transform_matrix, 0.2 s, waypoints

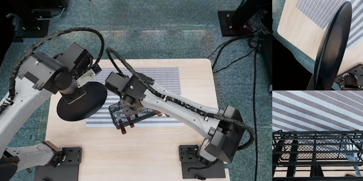R 177 -22 126, -4 1 -100, 35 -94 -2, 3. L 234 201 221, 19 18 -97, -79 -56 -26, 4. Camera 36 -14 814, 30 -2 -95, -2 -100 1
right matrix: 0.936 0.349 -0.037 0.177 0.349 -0.937 0.008 -0.022 -0.032 -0.021 -0.999 0.126; gripper: 0.003
left matrix: 0.584 -0.790 0.189 0.234 -0.811 -0.557 0.180 0.201 -0.037 -0.258 -0.965 0.221; gripper: 0.004

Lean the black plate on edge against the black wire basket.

right matrix: 0.983 0.183 -0.008 0.209 0.183 -0.983 0.027 -0.019 -0.003 -0.028 -1.000 0.131; gripper: 0.000
left matrix: 0.546 -0.723 0.423 0.251 -0.838 -0.464 0.288 0.209 -0.012 -0.512 -0.859 0.241; gripper: 0.000
